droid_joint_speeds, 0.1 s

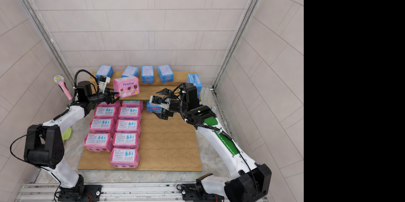R joints 22 75 73 -26 -32 -53, 332 -82 316, 50 76 -41, -80 24 -55, 93. L joints -4 100 70 11 55 -10, 460 128 254, 47 -86 -19, 76 50 -42, 67. Camera -105 -59 860, 64 0 -77, -1 -100 -1

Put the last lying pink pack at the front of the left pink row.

[-0.16, 0.35, 0.44, -0.51, -0.32, -0.17, 0.00, -0.14, 0.06, 0.07, -0.61, 0.13, 1.04, 0.72]
